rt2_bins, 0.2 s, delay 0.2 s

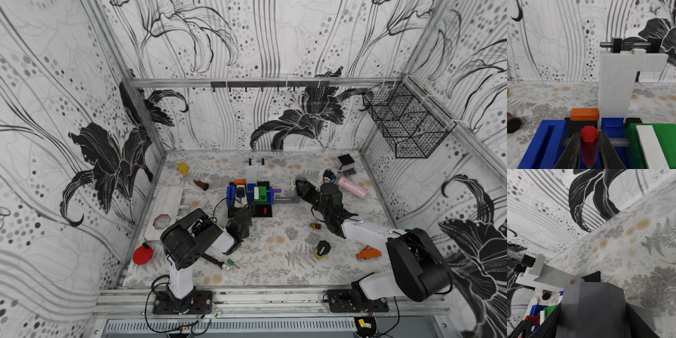R 391 -147 163, 87 36 -34, 2 -72 -70, 57. L 377 107 133, 100 2 -8, 2 -100 -1, 16. Camera -129 58 895, 64 0 -77, -1 -100 -1

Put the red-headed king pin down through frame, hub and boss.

0 128 129 128 128 128 128 213 128 128 125 128 128 128 255
